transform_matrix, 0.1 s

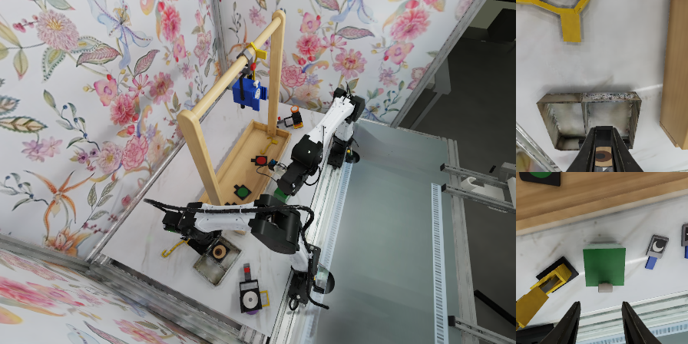R 150 53 112, 16 -6 -99, -25 -97 2, 46. L 348 359 75, 0 -1 -100, -23 -97 1, 18. Camera 92 508 883, 22 -52 -83, -92 -38 -1
right matrix: 0.956 -0.249 0.156 0.150 -0.242 -0.968 -0.059 0.053 0.165 0.018 -0.986 0.112; gripper: 0.046
left matrix: 0.973 -0.230 0.002 0.348 -0.230 -0.973 -0.015 0.359 0.006 0.014 -1.000 0.075; gripper: 0.018

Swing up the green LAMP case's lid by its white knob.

right matrix: 0.955 -0.250 0.159 0.150 -0.243 -0.968 -0.059 0.053 0.169 0.017 -0.985 0.114; gripper: 0.045
left matrix: 0.973 -0.230 -0.033 0.341 -0.230 -0.973 -0.007 0.355 -0.030 0.014 -0.999 0.064; gripper: 0.011
